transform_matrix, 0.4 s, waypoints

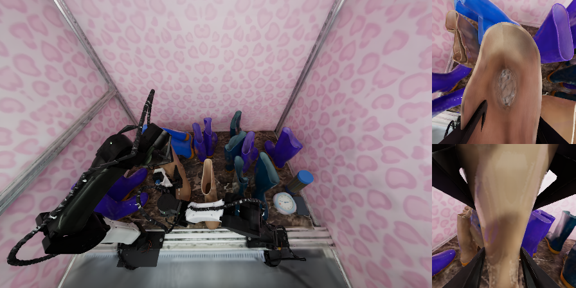R 252 158 256, 98 17 6, 16 -98 10, 57. L 274 167 329, 55 6 -83, 21 -98 6, 58. Camera -45 -63 799, 64 0 -77, -1 -100 -1
right matrix: -0.079 0.161 0.984 0.252 0.085 -0.982 0.167 0.158 0.993 0.097 0.064 0.256; gripper: 0.057
left matrix: 0.810 0.209 0.549 0.274 0.208 -0.976 0.064 0.167 0.549 0.062 -0.834 0.329; gripper: 0.058

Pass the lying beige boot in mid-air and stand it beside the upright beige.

right matrix: -0.084 0.165 0.983 0.251 0.090 -0.981 0.172 0.159 0.992 0.102 0.068 0.258; gripper: 0.017
left matrix: 0.810 0.210 0.548 0.273 0.208 -0.976 0.067 0.167 0.548 0.060 -0.834 0.330; gripper: 0.093
